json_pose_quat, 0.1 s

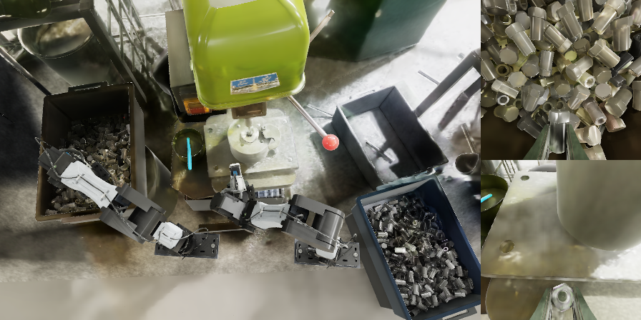R 225 78 37, 80 16 -58, 21 -98 2, 21. L 163 500 129, 14 3 -99, 73 -67 8, 17. Camera -93 14 1183, 32 5 -95, 6 -100 -3
{"right": {"position": [0.225, 0.078, 0.037], "rotation": [0.038, -0.883, -0.100, -0.457], "gripper": 0.021}, "left": {"position": [0.163, 0.500, 0.129], "rotation": [0.015, 0.912, 0.403, 0.068], "gripper": 0.017}}

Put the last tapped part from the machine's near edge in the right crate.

{"right": {"rotation": [0.041, -0.883, -0.098, -0.457], "gripper": 0.016}, "left": {"gripper": 0.013}}
